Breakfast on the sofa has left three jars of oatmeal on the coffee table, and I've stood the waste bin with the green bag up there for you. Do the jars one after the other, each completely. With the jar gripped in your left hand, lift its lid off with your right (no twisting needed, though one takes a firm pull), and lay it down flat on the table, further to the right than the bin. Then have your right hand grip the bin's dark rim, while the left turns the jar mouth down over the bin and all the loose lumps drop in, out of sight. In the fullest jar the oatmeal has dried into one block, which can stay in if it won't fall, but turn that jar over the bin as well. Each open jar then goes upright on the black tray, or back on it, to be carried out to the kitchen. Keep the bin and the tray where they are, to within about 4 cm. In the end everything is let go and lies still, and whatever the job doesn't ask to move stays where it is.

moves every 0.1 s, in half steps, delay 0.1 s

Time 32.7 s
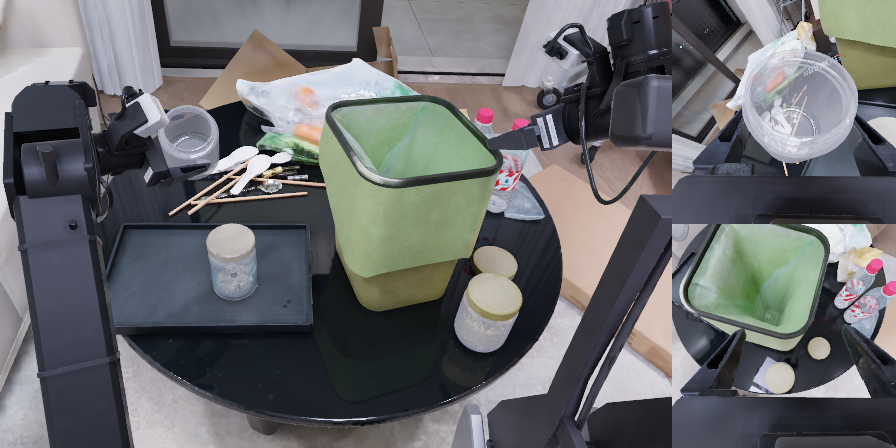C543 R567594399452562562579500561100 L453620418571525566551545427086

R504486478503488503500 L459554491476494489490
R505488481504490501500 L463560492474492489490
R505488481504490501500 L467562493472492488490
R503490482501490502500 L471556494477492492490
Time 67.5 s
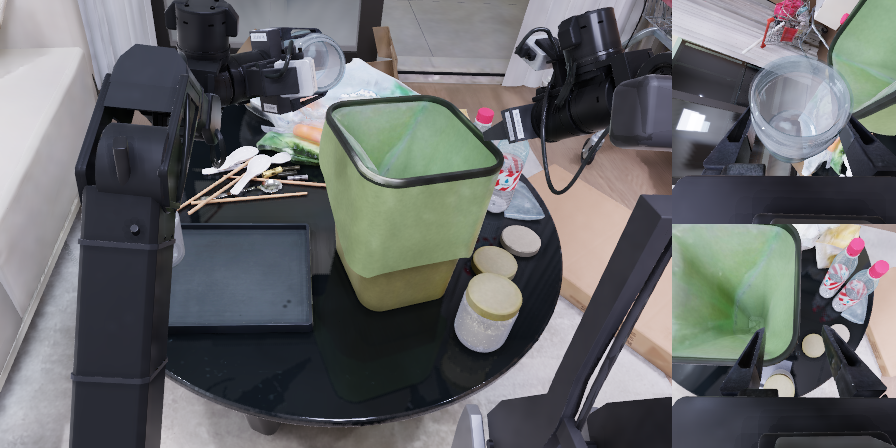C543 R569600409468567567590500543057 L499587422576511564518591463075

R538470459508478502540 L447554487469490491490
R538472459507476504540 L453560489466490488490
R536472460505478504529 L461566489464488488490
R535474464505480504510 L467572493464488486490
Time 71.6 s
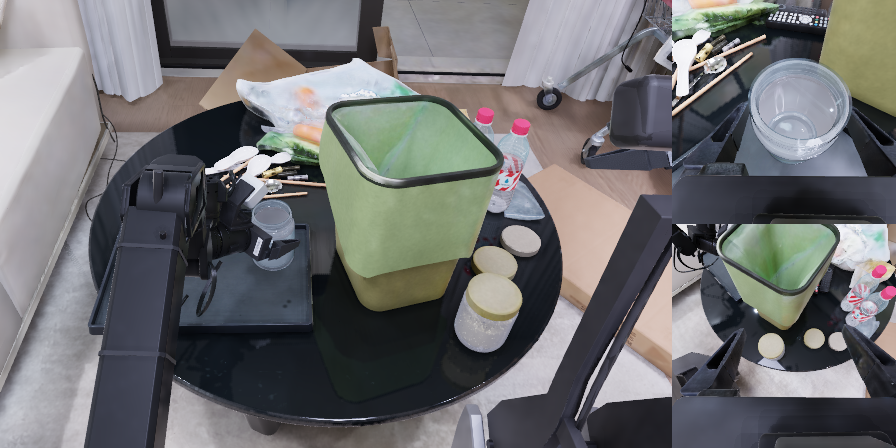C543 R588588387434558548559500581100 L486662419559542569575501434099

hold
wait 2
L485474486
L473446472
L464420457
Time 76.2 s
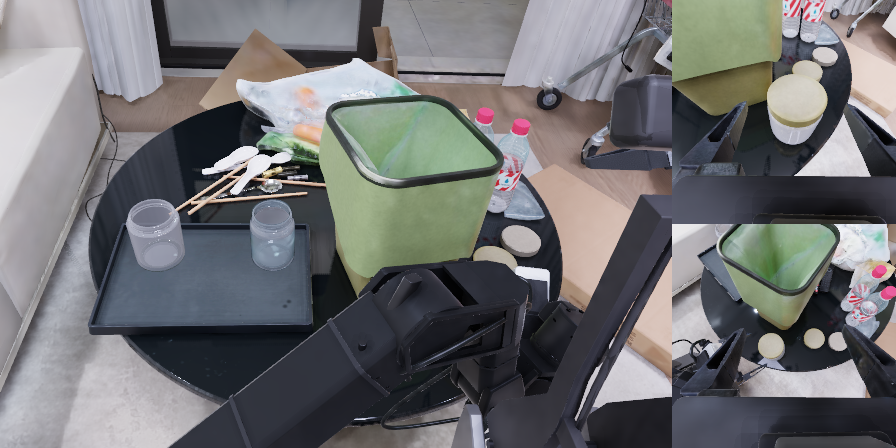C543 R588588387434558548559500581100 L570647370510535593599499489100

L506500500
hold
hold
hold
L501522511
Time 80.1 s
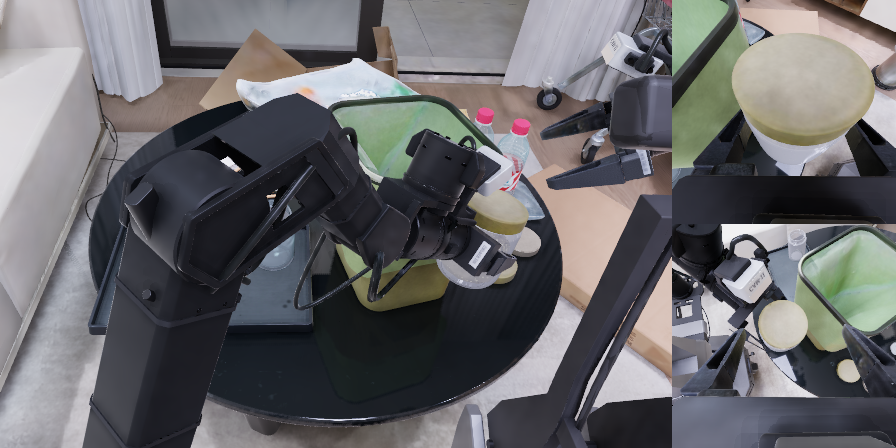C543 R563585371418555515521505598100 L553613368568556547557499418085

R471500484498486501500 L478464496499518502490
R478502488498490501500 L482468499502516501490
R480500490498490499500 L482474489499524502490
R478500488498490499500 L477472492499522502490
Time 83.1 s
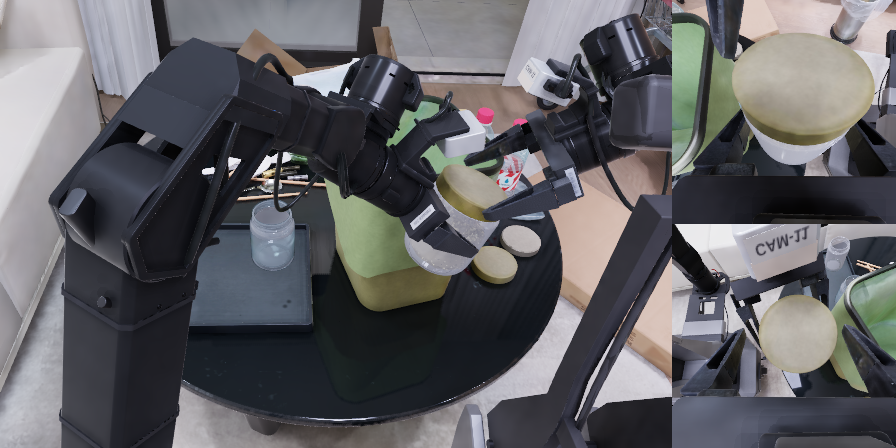C543 R545590364416554498503508600100 L544604363576562519524500403085

R487514501500500500460
R496508501500500500460
R501502502500502500473
R502502501500502500477
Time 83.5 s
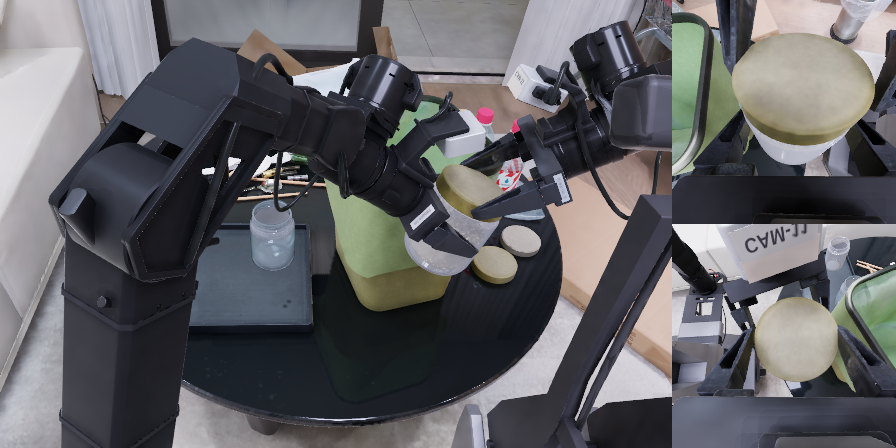C543 R543592364416554498503508600082 L544604363576562519524500403085

R502502501500500500477
R500502500498500499477
R505488504
R509476505
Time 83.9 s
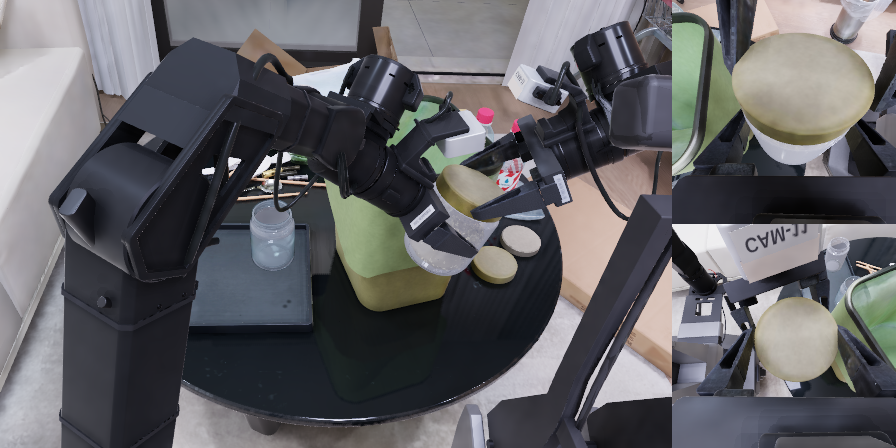C543 R543592364416554498503508600082 L544604363576562519524499403085

R509464505
R512460503 L499504498
R510468503 L497508497
R507478504 L494512498
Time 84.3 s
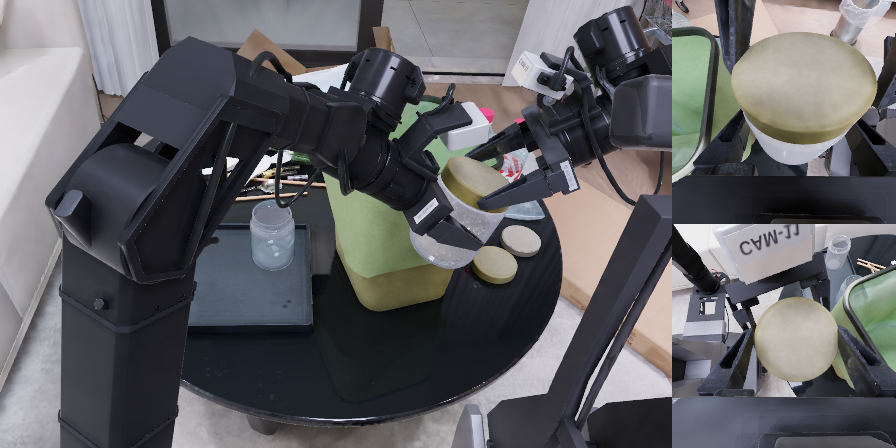C543 R544588365417555497502510600082 L545601363578559520524502403085

R507484504 L494514498
R505484504 L494512498
R505484504 L496510499
R505486504 L498504499
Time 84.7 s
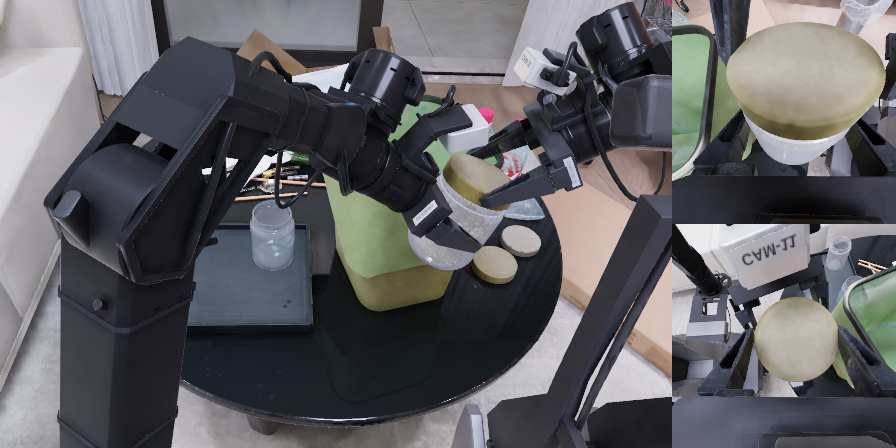C543 R545587365416554497503509600082 L544605363575563518524499403085

R502494501 L505490504
L505484504504502495490
L503486503
L501490502
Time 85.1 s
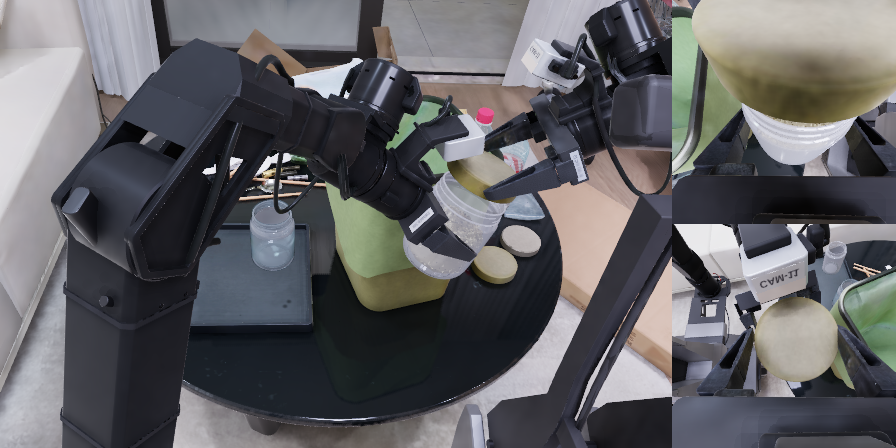C543 R545586365416554498503508600082 L544605363576563518524499403085

L502494501
hold
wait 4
R525502499
R550506499500502500490
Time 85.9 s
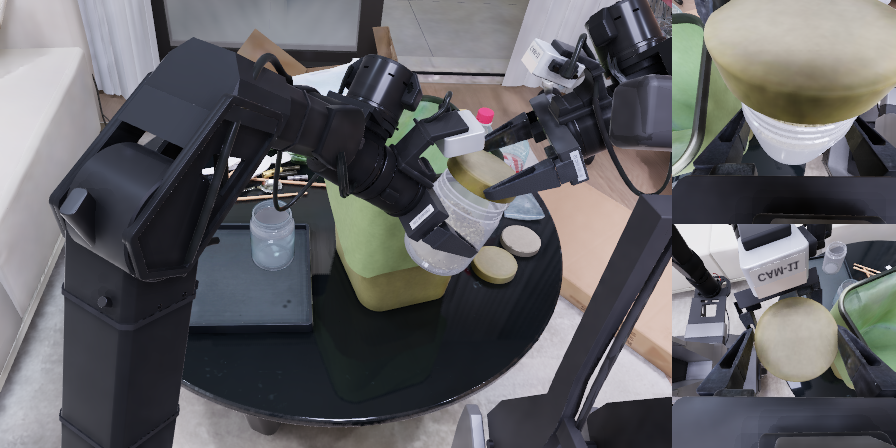C543 R546586365415553497502509600082 L544604363576562518524499403085

R562524509501512496490
R556538514504518495490
R545554519502522492490
R535564522500526492490
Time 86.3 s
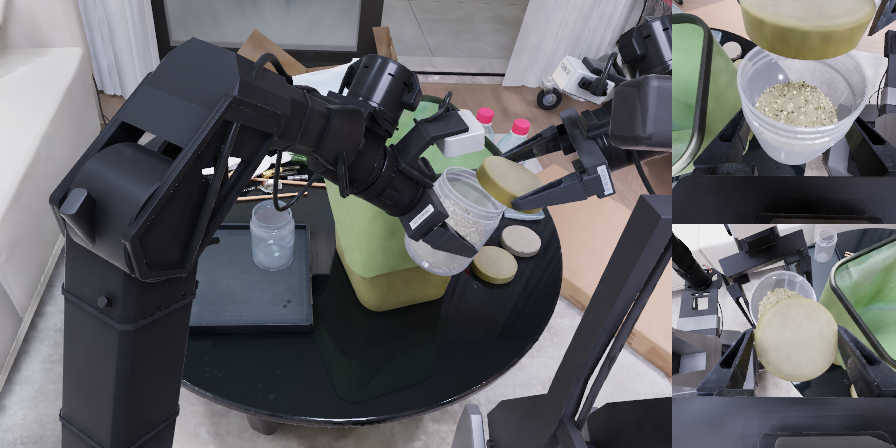C543 R556593368417556507513508599082 L544604363576562518524499403085

R531568523500526492490 L503492505501498498490
R531580523499526489490 L506480508504498493490
R533592524496528486490 L510462515506496487490
R533596522494528486490 L515448521509496484490
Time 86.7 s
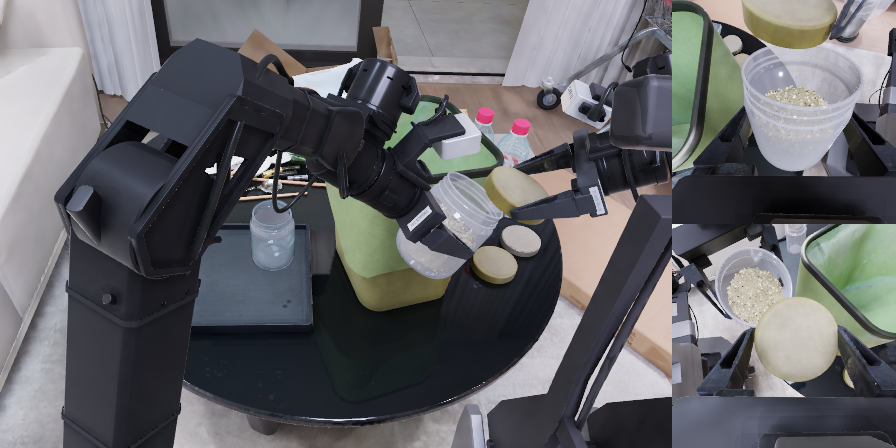C543 R561602374421557524531503595082 L543605364576563519527497404085

R531590517492526485490 L519430534512494478490
R529586516491524487490 L520418549516490473490
R518558511496514493490 L510446538511490482490
R519548516497516495490 L501466540506490487490
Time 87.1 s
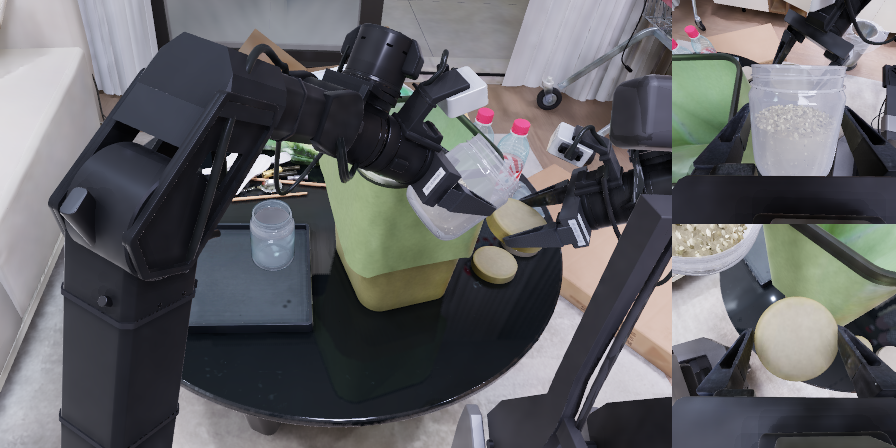C543 R567616377430563533546504589082 L547592371583548528531501405085

R521554520498520493490 L503464551505488483490
R519550514498516493490 L500468546506488485490
R519556514495518495490 L497472549506488485490
R523560521498522493490 L497470557507488483490
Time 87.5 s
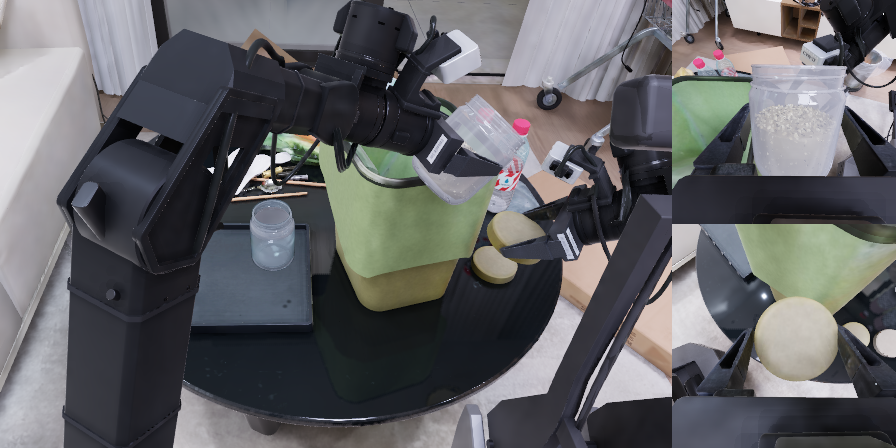C543 R570624381436565541557504582082 L548585379586538535538499407085

R519548514498514493490 L496480545507490490490
R520554512495516495490 L493484546505490489490
R523560521495522495490 L492478558507488483490
R529572523496526493490 L486476573511486482490
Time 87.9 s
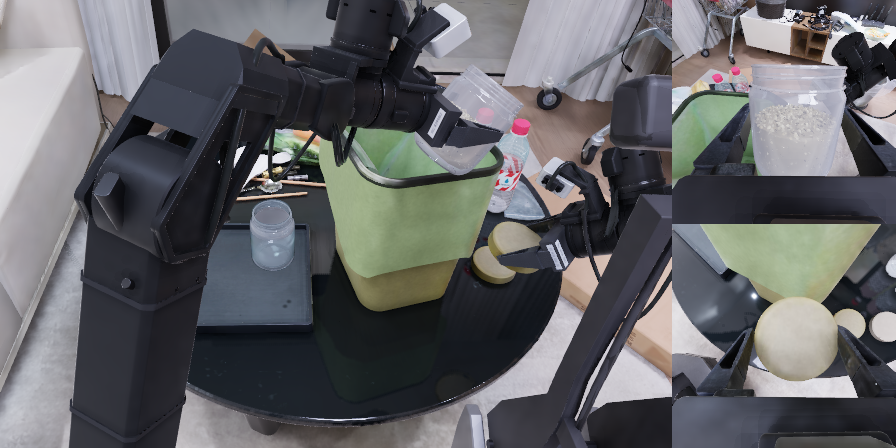C543 R574633386445568549567502574082 L548579389587526542544500410085

R530580521494526490490 L482484572509488484490
R530578521492524492490 L483488568509488484490
R529576523491524493490 L482490566509488484490
R529576523494526492490 L482494564508488488490
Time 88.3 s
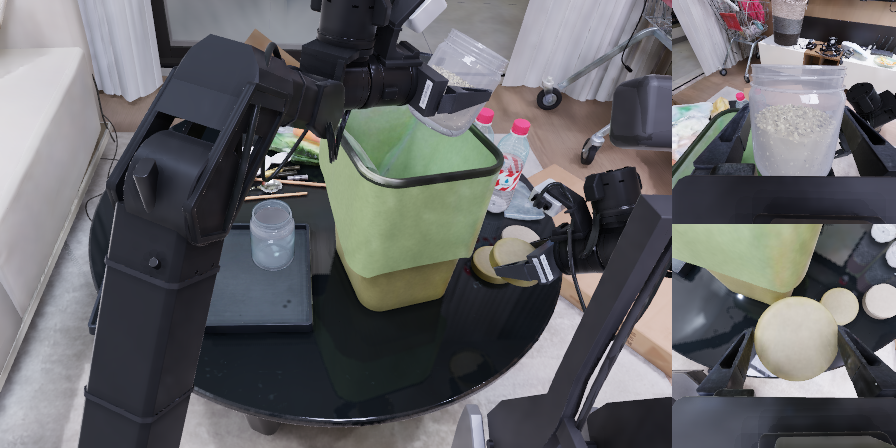C543 R580647391457572555580502560082 L545575401586512550550499413085

R528576520494526492490 L480496563508490488490
R524578517493522494490 L480496559508490488490
R522580517493518494490 L478498556507490490490
R519582514495514495490 L482500551507490491490
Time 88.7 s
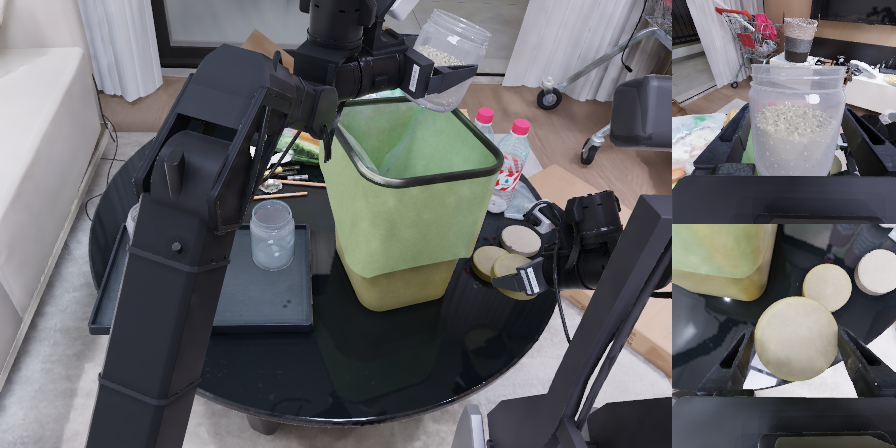C543 R584660395469575558588500547082 L542574412584503554555499416085

R516582511497512497490 L482500549507492491490
R512582503497508497490 L481502547507492491490
R508576500497504497490 L482502543506492493490
R504554499 L486504529503494497490
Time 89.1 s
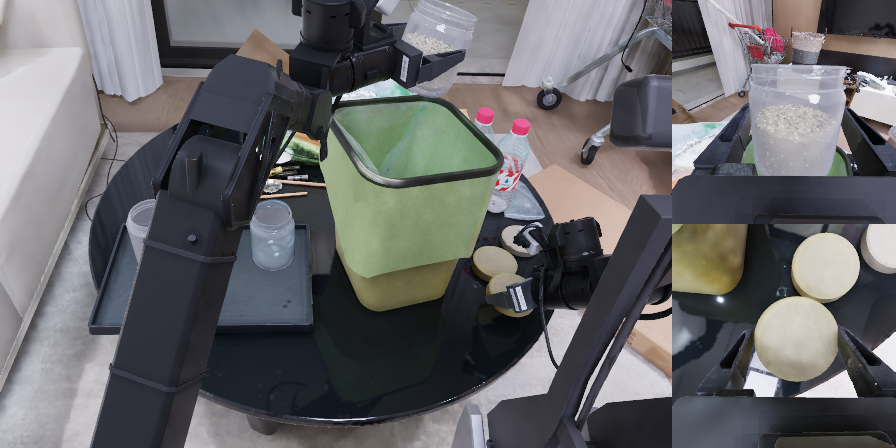C543 R586674396473576559591500542082 L539573420582496557557500418085

R504528499 L488502528504494495490
R502510501 L485498533504494493490
L484502535504492495490
L483506533503492497490
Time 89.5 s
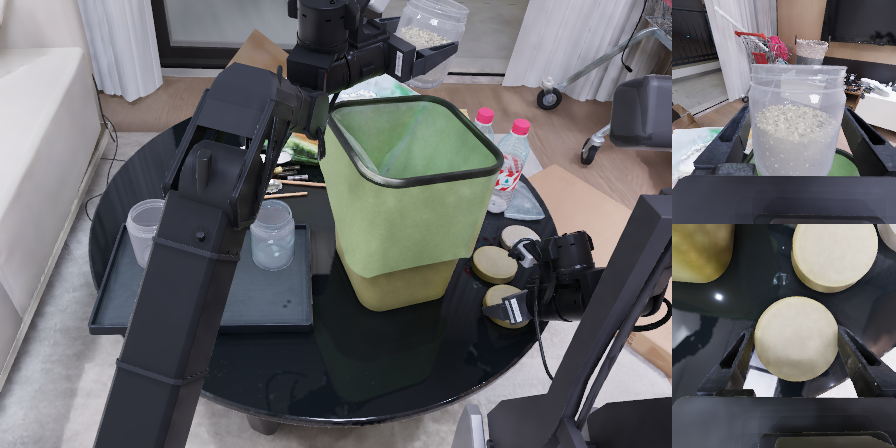C543 R586678396473577558591500542082 L538573425580491559559500420085

L488504522501494496490
L489500518
L491500518503496497490
L491502518
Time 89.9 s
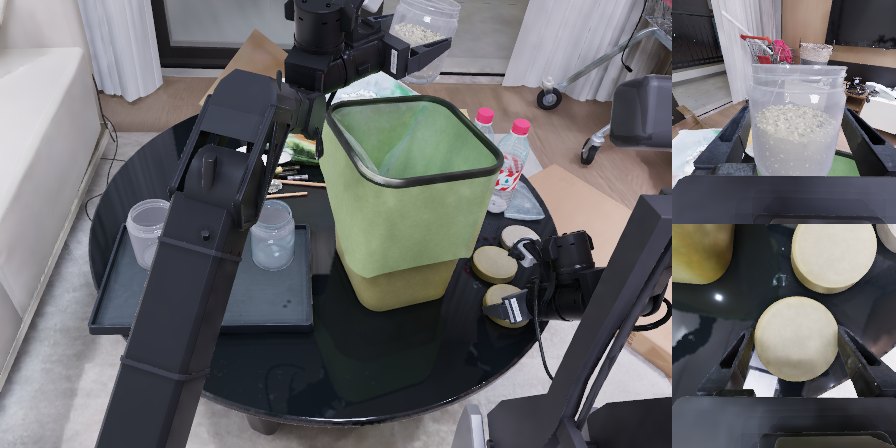C543 R586678396474577558591500542082 L536573428579489560561500420085

L488506520
L488506520501496498490
L489504518501494496490
L492504512
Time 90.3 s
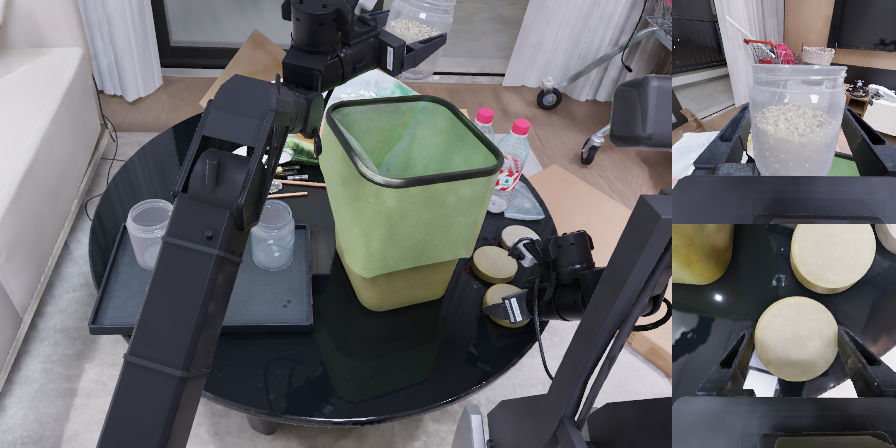C543 R586678396474577558591499542082 L535573431578487561561501421085

L496504507
L495502505
L495500505
L495502505
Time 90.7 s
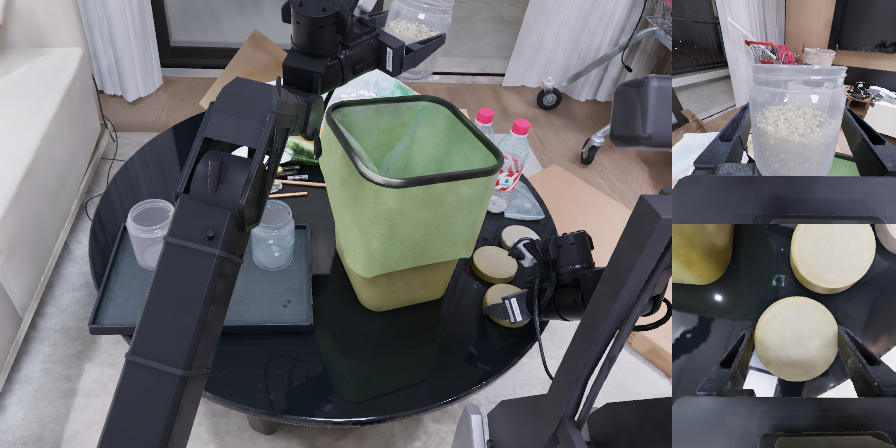C543 R586678396474577558591499542082 L535573431578486561562501421085

L495502505
L497502503
L497502503
hold
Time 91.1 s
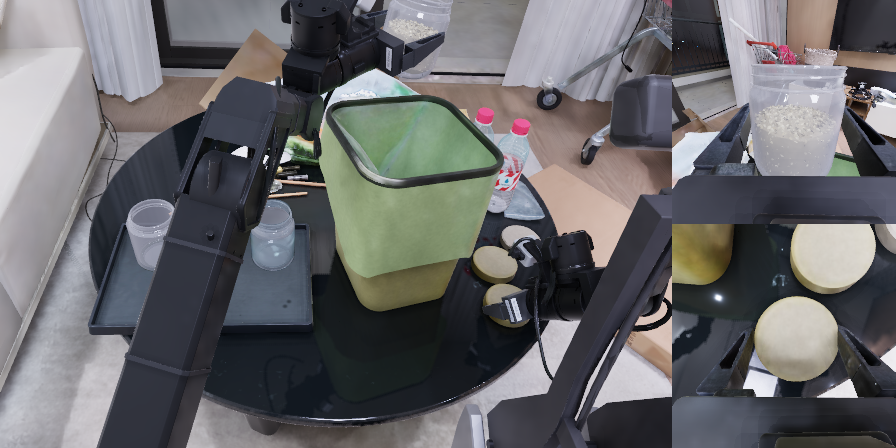C543 R586678396474577558591499542082 L535573431577486562563500422085

hold
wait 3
R500500500500502500519
R500500500500502500519
R498500499500500500515
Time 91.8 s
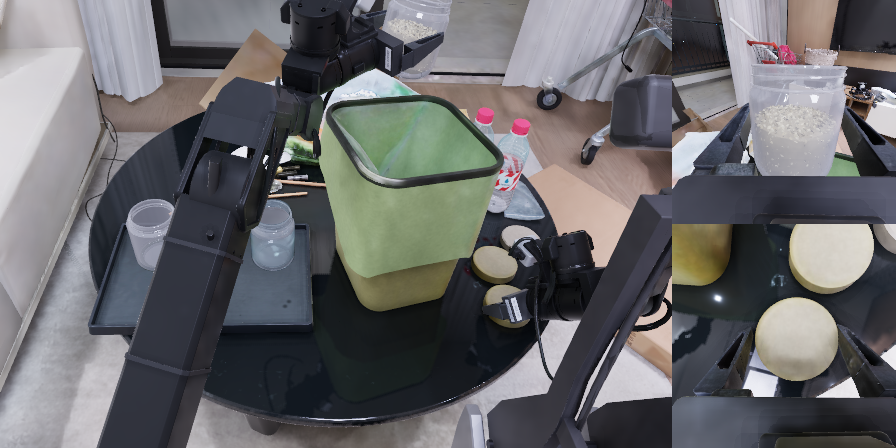C543 R587678397474577559591499541098 L535574432577486562563500422085

hold
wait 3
R500492500
R500484500
R500466500
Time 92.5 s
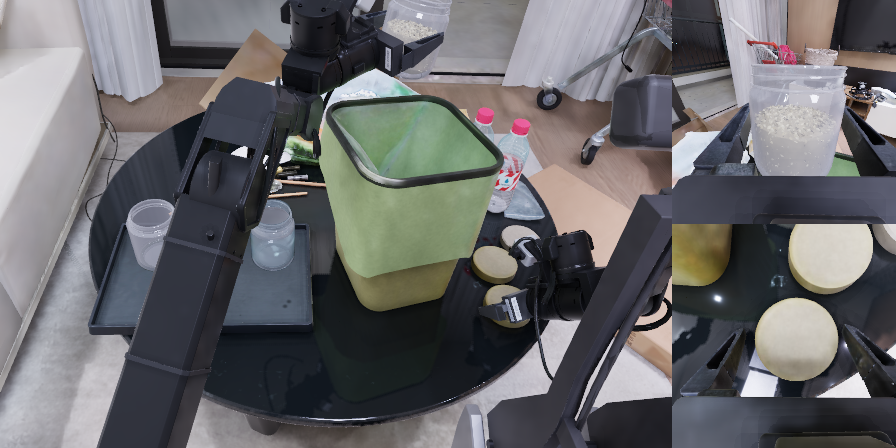C543 R587677397474577559591499541100 L535574432577486562563500422085

R499450502
R497422503502500501460
R495400505502500501460
R491378510505502504472
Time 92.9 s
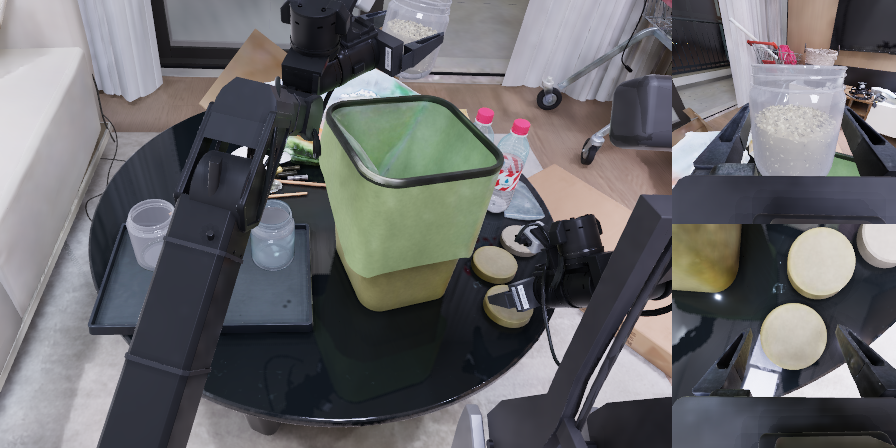C543 R587666396475578557591499541067 L535574432577486562563500422085

R488368513507502504491
R489368509508500502500
R489368509506500502500
R489368509505502504500
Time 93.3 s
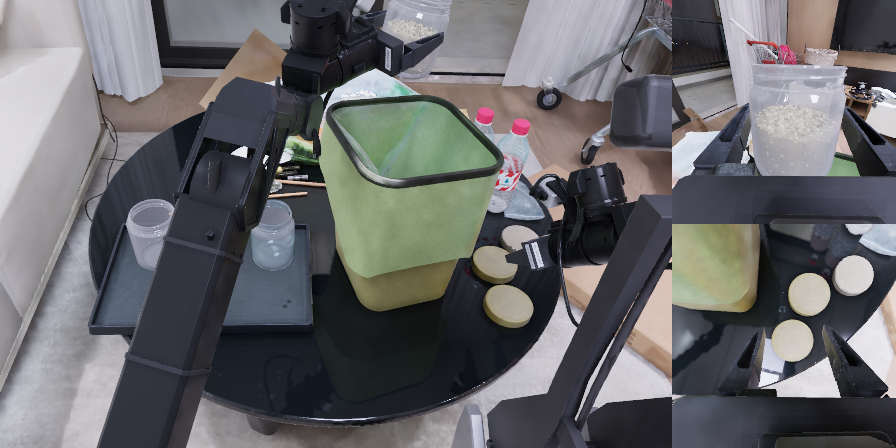C543 R585643398475577559592499540059 L535574432577486562563500422085

R489366511507502504500
R487368511507502504500
R487370511506502502500
R479372517508502502500
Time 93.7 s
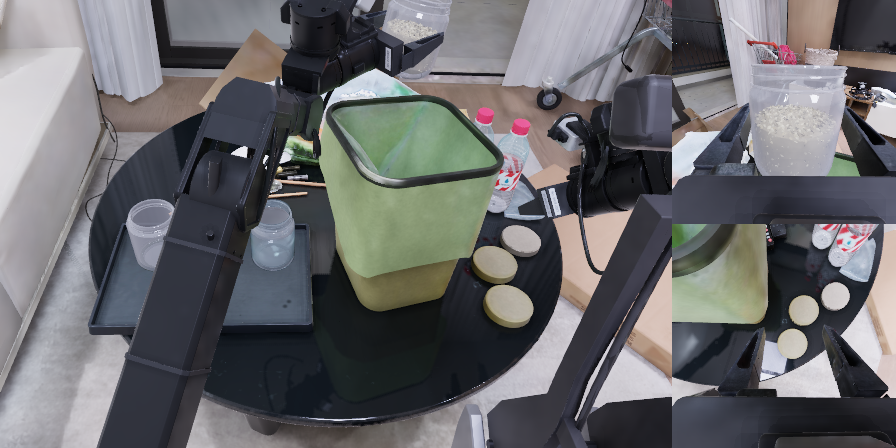C543 R584619399475575561592499538059 L535574432577486562563500422085

R473376522507502504500
R463398527507502504500
R457420534507504504500
R452468537506502502500
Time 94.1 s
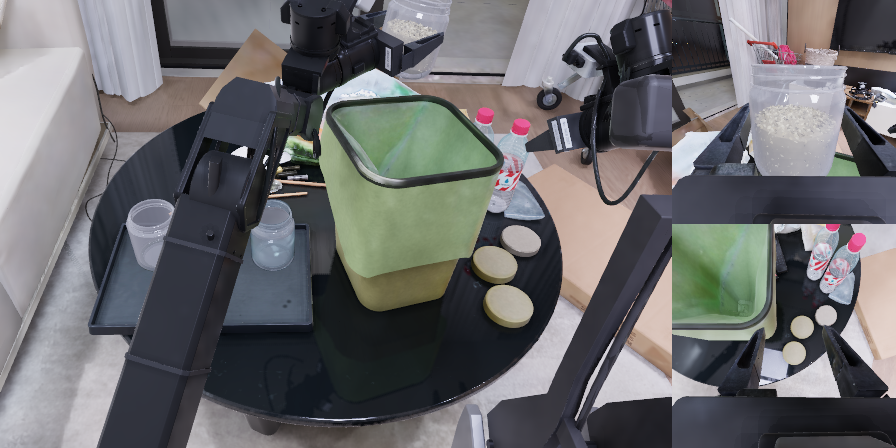C543 R578597404475571566594500535059 L535574432577486562563500422085

R455498535504502501500
R461512529
R475512516
R482512512500502500500
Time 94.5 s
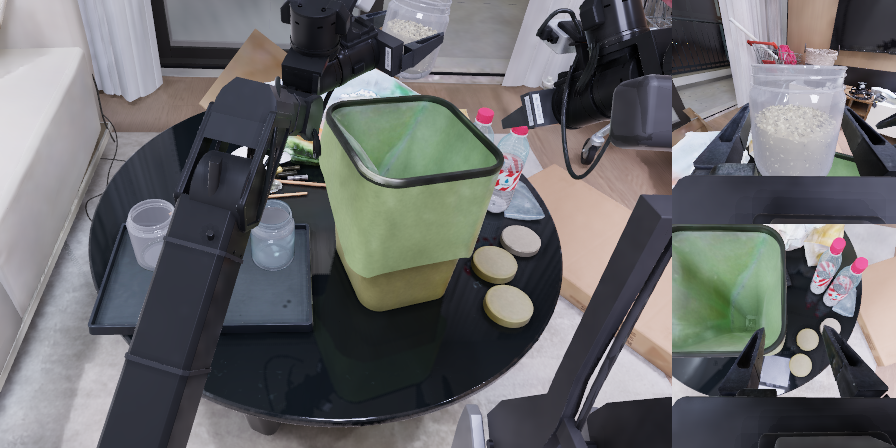C543 R571596410475569568594500534059 L535574432577486562563500422085

R485514510
R482514512502500501500
R485516510
R487516509
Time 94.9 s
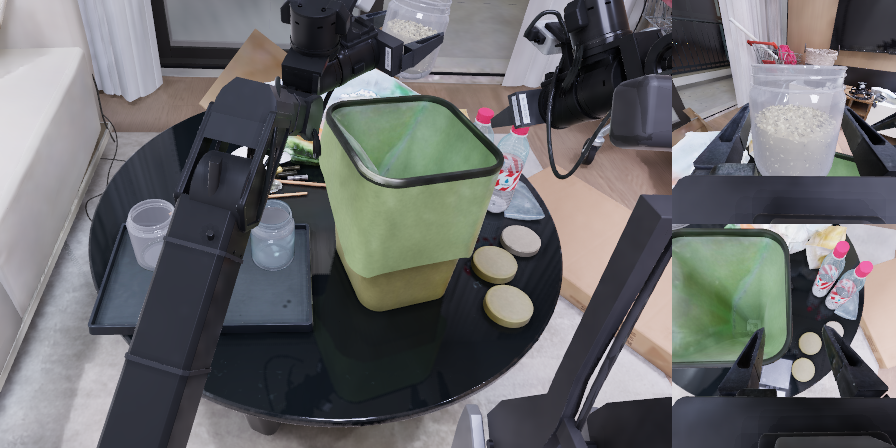C543 R569598412476568569594500533059 L535574432577486562563500422085

R491512504
R491510504
R488510505500502500500
R488512507
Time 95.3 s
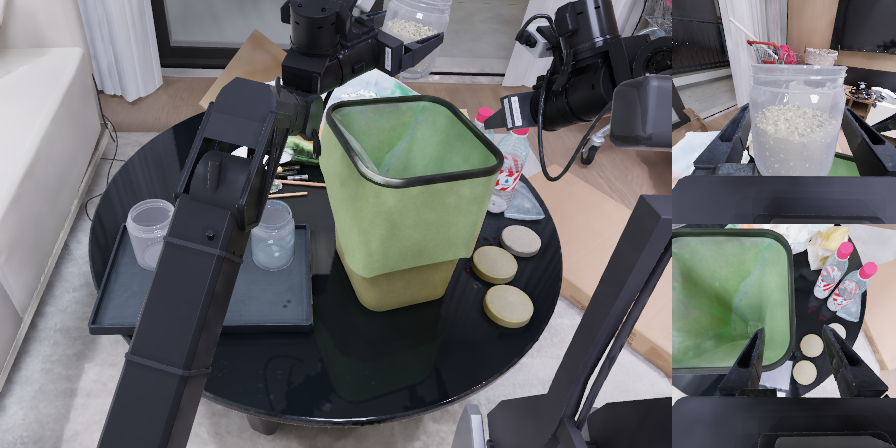C543 R567599413476568569595500533059 L535574432577486562563500422085

R491512504
R498508501
hold
hold
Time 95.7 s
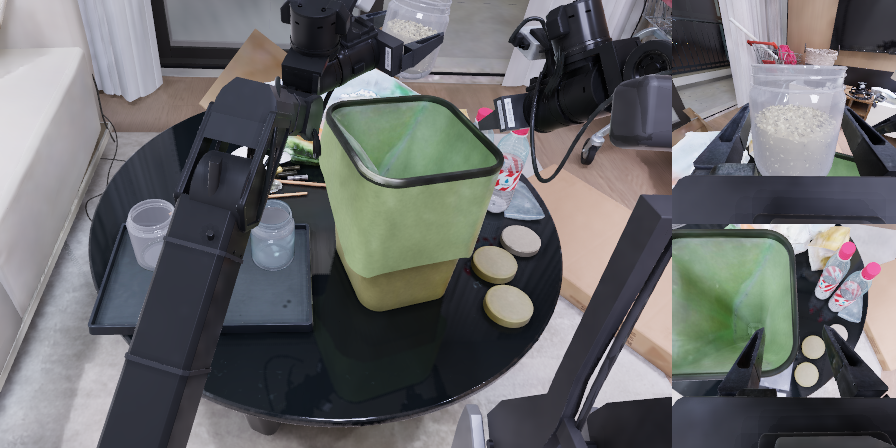C543 R566600414476568569595500533059 L535574432577486562563500422085

hold
R498520506
R497534510
R498534508
R498534506499498498481
R498530508500498500481
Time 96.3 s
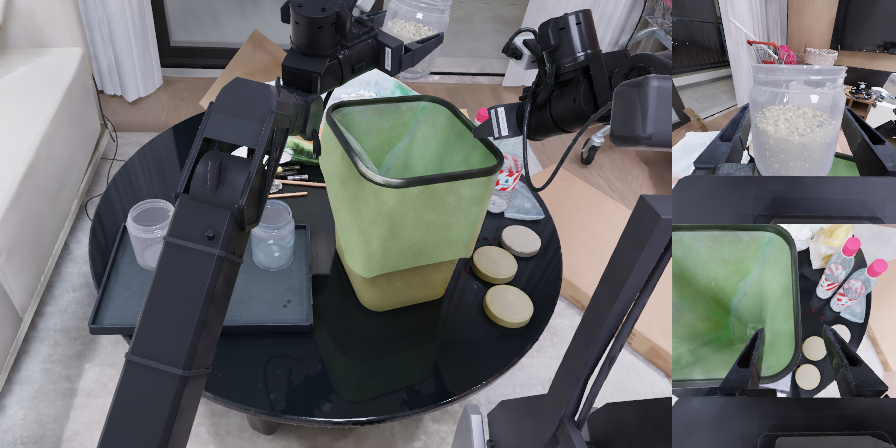C543 R565605415476568570595500533051 L535574432577486562563500422085

R498528506498498499490
R500524506
R498518506
R498518506
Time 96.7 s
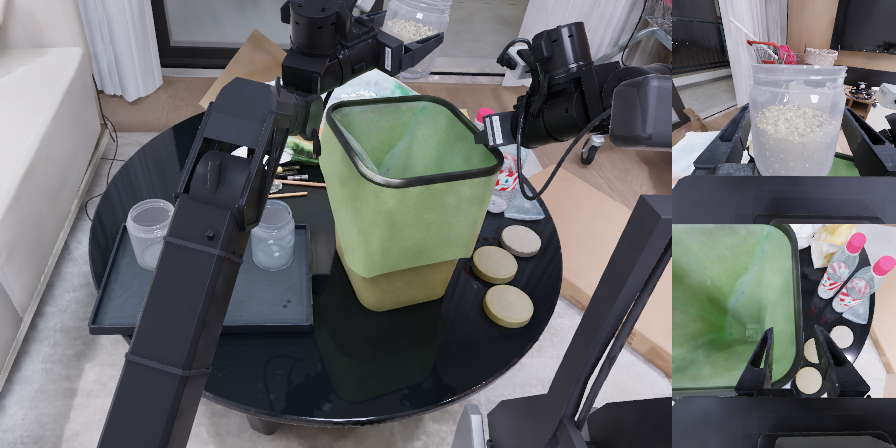C543 R565608416476568569594500533041 L535574432577486562563500422085

R498520506
R501522504
R501520504
R499514502500498500460
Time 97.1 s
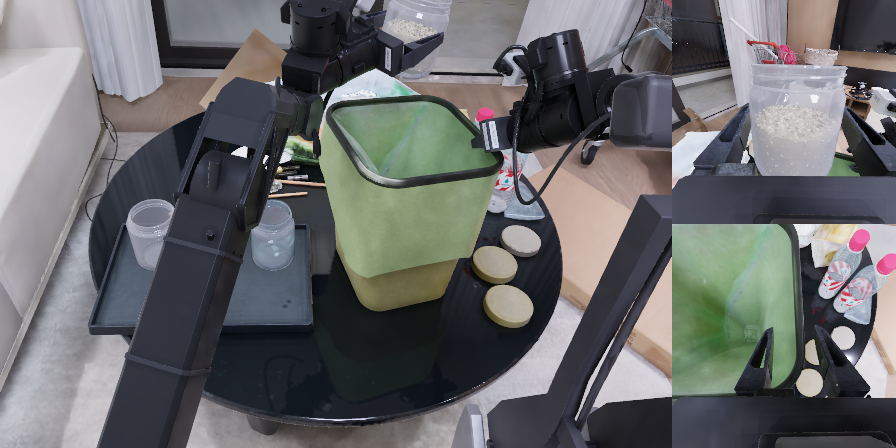C543 R565611417476568569594500533041 L535574432577486562563500422085

R500506500500498500460
R501504498498500499474
R502502501500500500493
R501500502500500500494
